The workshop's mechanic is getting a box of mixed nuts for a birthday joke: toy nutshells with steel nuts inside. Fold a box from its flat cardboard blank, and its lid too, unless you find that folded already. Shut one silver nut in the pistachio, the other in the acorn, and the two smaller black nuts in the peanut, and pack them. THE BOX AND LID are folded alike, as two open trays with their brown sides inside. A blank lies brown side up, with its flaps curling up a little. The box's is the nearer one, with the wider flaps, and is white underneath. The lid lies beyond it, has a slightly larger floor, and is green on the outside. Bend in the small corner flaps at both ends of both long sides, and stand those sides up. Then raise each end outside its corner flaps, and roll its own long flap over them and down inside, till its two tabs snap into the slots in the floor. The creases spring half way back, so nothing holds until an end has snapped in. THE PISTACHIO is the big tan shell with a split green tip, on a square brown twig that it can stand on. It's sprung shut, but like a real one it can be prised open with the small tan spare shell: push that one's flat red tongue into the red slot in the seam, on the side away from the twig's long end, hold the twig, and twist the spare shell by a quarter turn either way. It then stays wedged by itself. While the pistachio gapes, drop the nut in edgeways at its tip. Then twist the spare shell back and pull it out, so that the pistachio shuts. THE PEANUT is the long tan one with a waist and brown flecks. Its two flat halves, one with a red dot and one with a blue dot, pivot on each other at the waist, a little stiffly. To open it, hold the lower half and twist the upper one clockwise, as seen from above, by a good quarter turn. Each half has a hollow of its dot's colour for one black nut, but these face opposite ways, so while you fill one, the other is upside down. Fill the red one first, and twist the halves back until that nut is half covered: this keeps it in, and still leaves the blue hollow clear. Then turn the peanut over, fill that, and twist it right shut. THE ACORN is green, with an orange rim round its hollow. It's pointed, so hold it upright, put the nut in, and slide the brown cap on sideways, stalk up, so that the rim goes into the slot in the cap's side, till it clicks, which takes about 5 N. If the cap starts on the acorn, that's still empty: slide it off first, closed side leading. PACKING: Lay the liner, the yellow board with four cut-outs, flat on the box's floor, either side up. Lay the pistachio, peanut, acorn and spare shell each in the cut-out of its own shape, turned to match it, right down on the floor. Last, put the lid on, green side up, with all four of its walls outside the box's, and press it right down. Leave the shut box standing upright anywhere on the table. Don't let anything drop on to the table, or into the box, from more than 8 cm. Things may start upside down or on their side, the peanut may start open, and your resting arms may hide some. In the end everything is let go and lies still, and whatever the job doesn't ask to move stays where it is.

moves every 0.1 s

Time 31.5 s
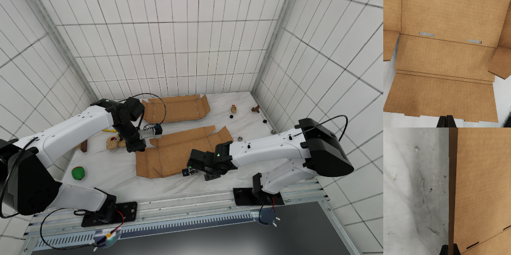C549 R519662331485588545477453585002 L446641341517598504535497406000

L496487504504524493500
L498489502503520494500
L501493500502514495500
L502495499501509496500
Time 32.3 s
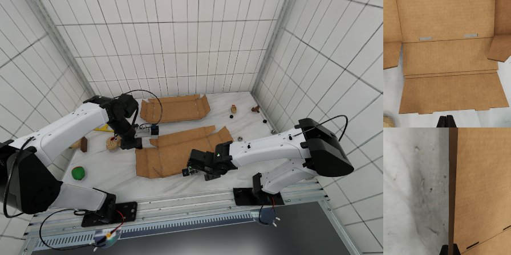C549 R519662331485588545477453585002 L445639341521598503517499402000

L502497500501502498500
L502497500501502498500
L502497500501502498500
L502497500501502498500
L502497500501502498500
L502497500
L501497500
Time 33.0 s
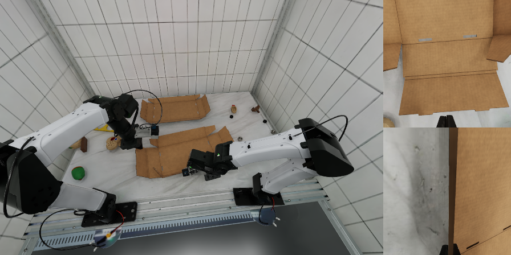C549 R519662331485588545477453585002 L445639341522597503516499401000

L501497500
L500497500
L500497501
L489502510501501493540
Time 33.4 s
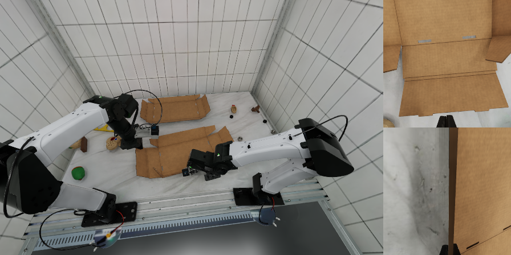C549 R519662331485588545477453585002 L445639341523597502515499401007

L478507518502502486540
L478509519503503486540
L481515520503507483540
L483518521503510481540
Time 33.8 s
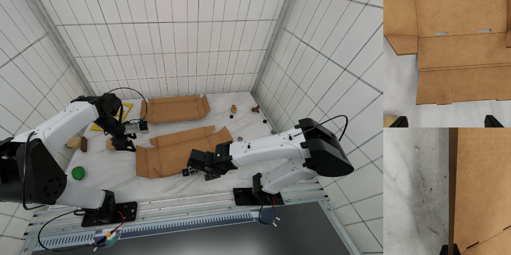C549 R519662331485588545477453585002 L436640348536593505517499401074

L485516519503509482526
L482516521504509481510
L483512522506510480500
L486509521506509482500
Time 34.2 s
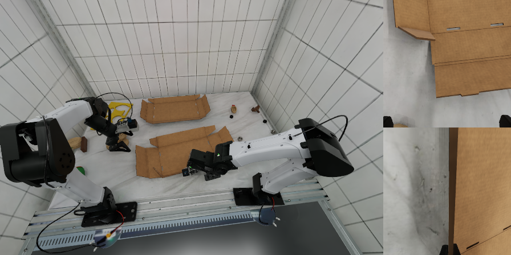C549 R519662331485588545477453585002 L427646354552585504512497401091

L487516517506507483500
L492523512505507483500
L497533507504506485500
L499541505503504488500
